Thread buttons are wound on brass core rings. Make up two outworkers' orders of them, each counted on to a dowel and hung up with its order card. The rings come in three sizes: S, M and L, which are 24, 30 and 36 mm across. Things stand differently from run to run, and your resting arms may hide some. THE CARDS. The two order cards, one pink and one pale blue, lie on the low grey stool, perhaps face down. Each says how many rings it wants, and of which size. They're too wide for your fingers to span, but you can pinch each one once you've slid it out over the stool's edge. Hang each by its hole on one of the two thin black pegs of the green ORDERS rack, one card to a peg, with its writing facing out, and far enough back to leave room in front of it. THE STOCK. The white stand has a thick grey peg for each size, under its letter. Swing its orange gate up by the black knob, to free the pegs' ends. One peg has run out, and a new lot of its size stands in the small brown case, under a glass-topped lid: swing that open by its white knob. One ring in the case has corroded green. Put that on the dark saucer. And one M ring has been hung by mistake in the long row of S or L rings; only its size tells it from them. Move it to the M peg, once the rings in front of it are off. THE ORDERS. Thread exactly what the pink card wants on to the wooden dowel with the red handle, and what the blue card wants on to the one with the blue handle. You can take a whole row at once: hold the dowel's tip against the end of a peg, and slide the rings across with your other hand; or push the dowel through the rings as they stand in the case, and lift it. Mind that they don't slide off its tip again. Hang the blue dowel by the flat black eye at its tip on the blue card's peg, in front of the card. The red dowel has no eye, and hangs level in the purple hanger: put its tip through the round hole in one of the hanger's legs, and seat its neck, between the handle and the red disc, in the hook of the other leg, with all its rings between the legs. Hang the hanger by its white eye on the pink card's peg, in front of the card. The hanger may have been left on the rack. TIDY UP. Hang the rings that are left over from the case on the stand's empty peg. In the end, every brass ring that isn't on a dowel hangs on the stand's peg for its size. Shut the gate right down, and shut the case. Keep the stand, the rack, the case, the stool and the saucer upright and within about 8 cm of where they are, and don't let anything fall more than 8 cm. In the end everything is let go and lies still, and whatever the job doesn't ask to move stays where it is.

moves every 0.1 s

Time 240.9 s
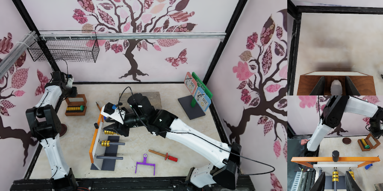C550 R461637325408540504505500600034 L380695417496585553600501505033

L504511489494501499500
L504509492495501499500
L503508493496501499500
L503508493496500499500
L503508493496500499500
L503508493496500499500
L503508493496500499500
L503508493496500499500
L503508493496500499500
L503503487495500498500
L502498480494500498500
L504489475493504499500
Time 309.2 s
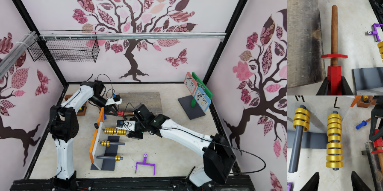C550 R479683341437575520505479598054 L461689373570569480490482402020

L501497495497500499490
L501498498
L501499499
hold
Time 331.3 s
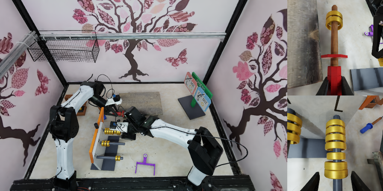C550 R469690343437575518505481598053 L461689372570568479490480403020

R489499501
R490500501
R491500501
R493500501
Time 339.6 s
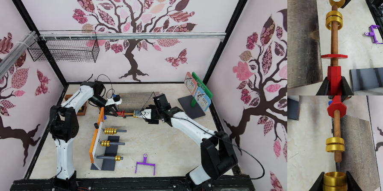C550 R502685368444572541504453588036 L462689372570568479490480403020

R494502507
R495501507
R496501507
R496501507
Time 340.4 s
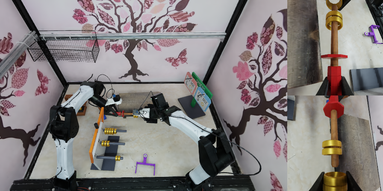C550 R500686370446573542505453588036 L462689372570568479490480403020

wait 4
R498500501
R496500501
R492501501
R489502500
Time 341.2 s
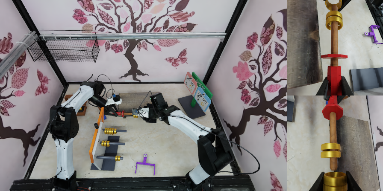C550 R499686370446573542505453588036 L462689372570568479490480403020

R487503500
R486503502
R487502503
R487501504
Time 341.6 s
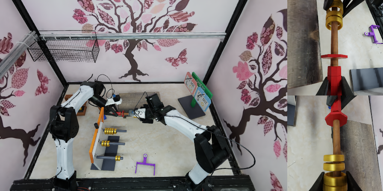C550 R494687370446573541504454589036 L462689372570568479490480403020

R487500503
R488500503
R489500503
R493500503
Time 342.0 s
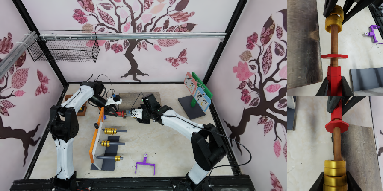C550 R490688370446573541504454588036 L462689372570568479490480403020

R494500503
R493501503
R493501503
R494501502501500500500
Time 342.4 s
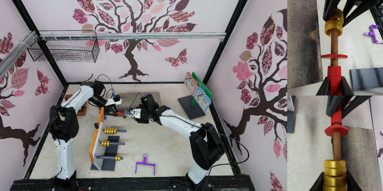C550 R488688370446573541505453588036 L462689372570568479490480403020

R496502501
R498501501
R499501501
hold
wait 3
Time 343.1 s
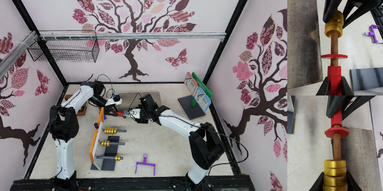C550 R488688370446573542505453588036 L462689372570568479490480403020

hold
hold
hold
R500501500499499500523
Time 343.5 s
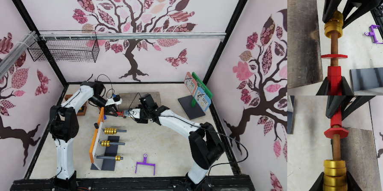C550 R487688371446573542505453588039 L461689372570568479490480403020

R500501500499499500523
R500501500499499500516
hold
hold
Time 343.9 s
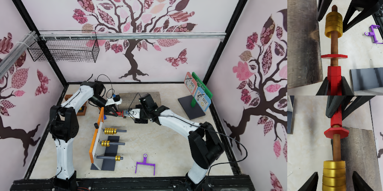C550 R487689371446573542505453588058 L461689372570568479490480403020

hold
R507498493498499499500
R513496487496499498500
R520487481496499498500
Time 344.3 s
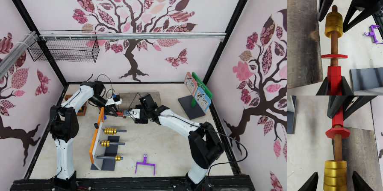C550 R488689370446574540504454589058 L461689372570568479490480403020

R526476478497499498500
R523469472497500501500
R518470467496500502500
R505483458492500504495
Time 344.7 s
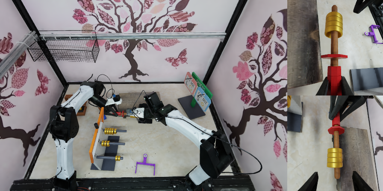C550 R493678365445572541505454589058 L461689372570568479490480403020

R496495452488501505495
R490504451486500505492
R483511452484500504495
R479514457484500505500
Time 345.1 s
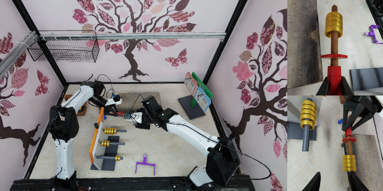C550 R487676353440573533506463593050 L461689372570568479490480403020

R478515462485500504500
R475520469486500503500
R470523478488500503500
R473523485490500502500
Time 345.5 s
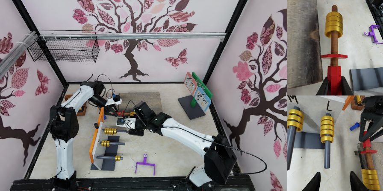C550 R478681344437574523505474596050 L461689372570568479490480403020

R473523492493500501500
R475516498496501501500
R478510500
R480506502
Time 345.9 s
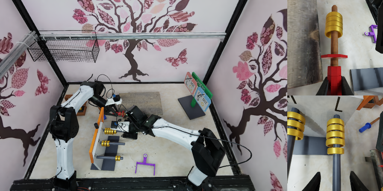C550 R471688342438576518504480598050 L461689372570568479490480403020

R483502503
R484502503
R489501503
R491500502
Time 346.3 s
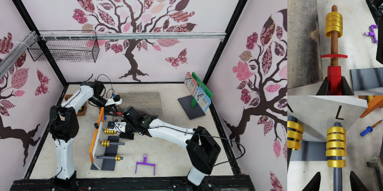C550 R467689342437575518504480598050 L461689372570568479490480403020

R492499502
R490499502
R489500502
R491500502
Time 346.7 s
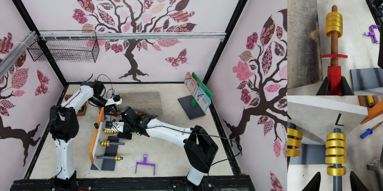C550 R464689343436575518504480598050 L461689372570568479490480403020

R493500501500501499500
R495500501
R498500500
R500502499
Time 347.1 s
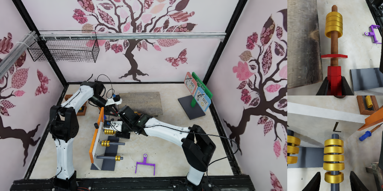C550 R462688343436574519504479598050 L461689372570568479490480403020

R501503498
R501503498
R502503498
R502503499
R502503500
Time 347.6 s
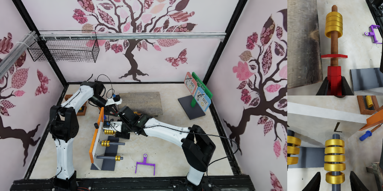C550 R462689343436575519505479598050 L461689372570568479490480403020

R502502500
R501501499
hold
hold
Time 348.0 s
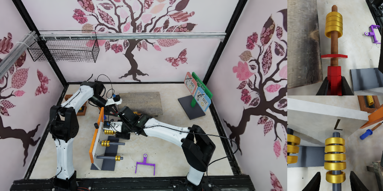C550 R462689343437576519505480598050 L461689372570568479490480403020

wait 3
R500500500501500501495
R500499500501500501495
R500500500501500501490
R500500500500500501490
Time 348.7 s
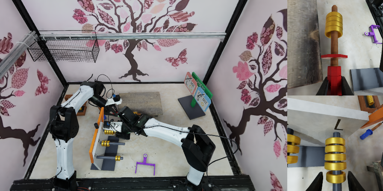C550 R462689343437576519505480598040 L461689372570568479490480403020

R500500500501500501490
R500500500500500501490
R501500500500500500490
R501501499500500500490
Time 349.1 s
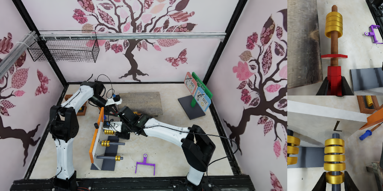C550 R462689343437575519505479598030 L461689372570568479490480403020

R501501499500500500490
R501501499500500500495
R502501499500500499495
R504500499499500499495
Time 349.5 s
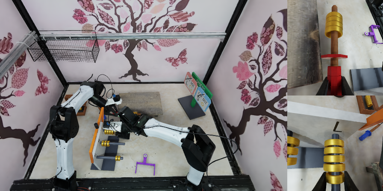C550 R462689343436575520505479598030 L461689372570568479490480403020

R507500499499499499505
R511499499
R514497499
R519497498
R522497498
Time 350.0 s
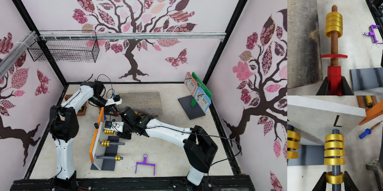C550 R465689343437575520506479598030 L461689372570568479490480403020

R526497497
R528497497
R528497496500497500500
R528497496500497500500
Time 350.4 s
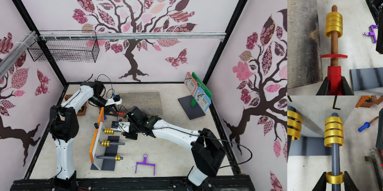C550 R473689343437575520506479598029 L461689372570568479490480403020

R527497497500497500500
R525497497499497500500
R523497497499497500500
R521497496499497500500
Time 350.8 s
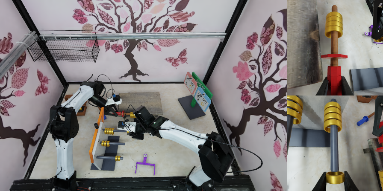C550 R481689343437575520507479598030 L461689372570568479490480403020

R518497492499498500500
R515497488499499500500
R507497476
R502498468
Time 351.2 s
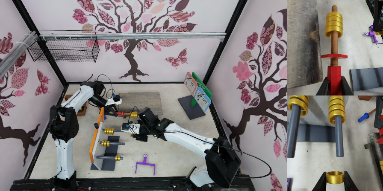C550 R485689339437575520506479598030 L461689372570568479490480403020

R498498466
R497498472
R499498482
R497498489500503500500
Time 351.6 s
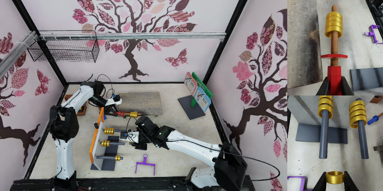C550 R484689329437576518504480598030 L461689372570568479490480403020

R495498492500503500500
R493497494
R493497496
R493496497
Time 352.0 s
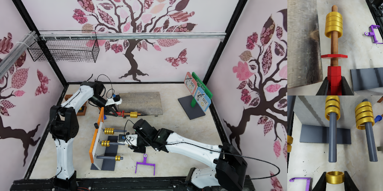C550 R482689325438576518505481598030 L461689372570568479490480403020

R493496498
R493496498501501501500
R494496499
R495496501
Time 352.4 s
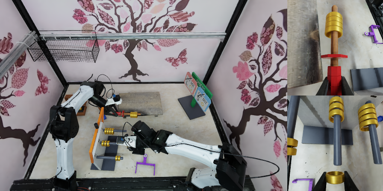C550 R481689324438577518505481598030 L461689372570568479490480403020

R496496503
R496496503
R496496503
R496496503
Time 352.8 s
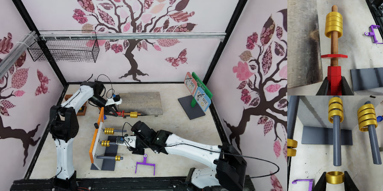C550 R481689324438576519506480598030 L461689372570568479490480403020

R497496502
R497497502
R497497501
R497497501
R498497501
R498498501
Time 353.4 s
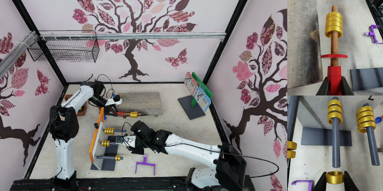C550 R480688324438576519506480598030 L462689372570568479490480403020

R499499501
hold
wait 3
R498499500500499501500
R496498501
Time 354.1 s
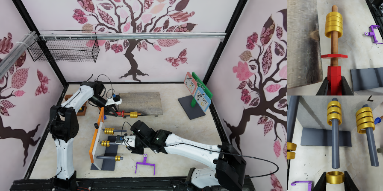C550 R480688324438576519506480598030 L462689372570568479490480403020

R494498501500499502500
R493498500
R493499499
R494500498500499502500
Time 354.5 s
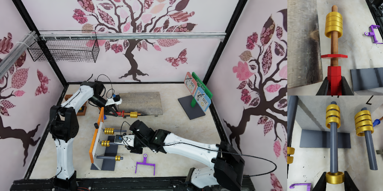C550 R478688325437575520506479598030 L462689372570568479490480403020

R494500498
R496500498
R496502499
R496502499
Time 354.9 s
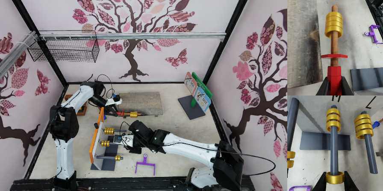C550 R477688325436574520506479598030 L462689372570568479490480403020

R496502499
R496500498
R496499499
R497499499
